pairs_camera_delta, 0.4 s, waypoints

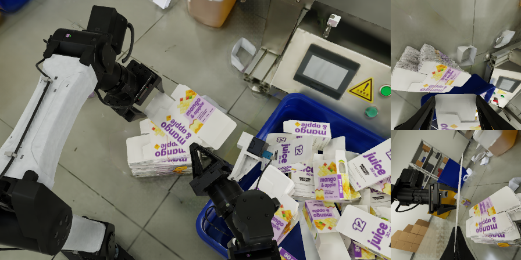R 1 37 627, -52 -74 43, 44 20 88, 2. L -98 -62 699, 40 25 88, 60 -80 -5, 63. Camera 802, 0 -46 -89

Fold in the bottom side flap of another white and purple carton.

R: position x=-5 y=+2 z=-6 rotation rx=+20.2 ry=+18.6 rz=-14.4 grip=-2 | L: position x=+1 y=-6 z=-3 rotation rx=-5.6 ry=+10.1 rz=+1.8 grip=-2
